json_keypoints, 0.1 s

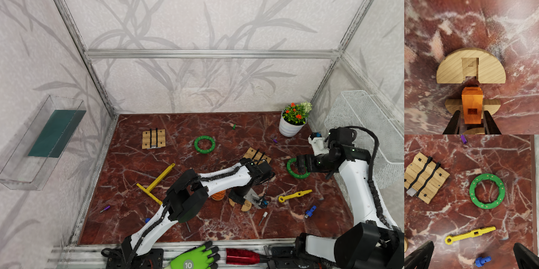R 287 -366 180, 42 0 -91, 0 -100 1, 93. L 223 -91 27, 5 7 -100, -86 50 -1, 26. Camera -124 66 885, 63 -1 -78, -1 -100 1
{"right": {"points": [236.0, -365.7, 288.6, 286.8, -309.7, 179.6, 286.8, -422.7, 180.2]}, "left": {"points": [216.9, -98.8, 146.5, 202.7, -79.3, 26.7, 242.5, -102.4, 27.0]}}

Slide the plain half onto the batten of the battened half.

{"right": {"points": [236.0, -365.6, 288.5, 286.7, -309.6, 179.5, 286.7, -422.6, 180.0]}, "left": {"points": [216.2, -97.7, 144.4, 204.3, -79.9, 24.7, 239.1, -99.7, 24.9]}}
